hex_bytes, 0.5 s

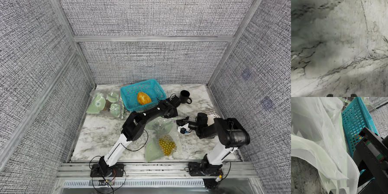R 220 813 423, -89 24 38, 1 -83 56, 4. L 203 826 485, 32 90 28, 94 -34 2, 20. Camera 887, 0 78 63, 100 0 0

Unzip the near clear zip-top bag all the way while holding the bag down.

800800800800800800FFF7EB87D8437DE803801CAD
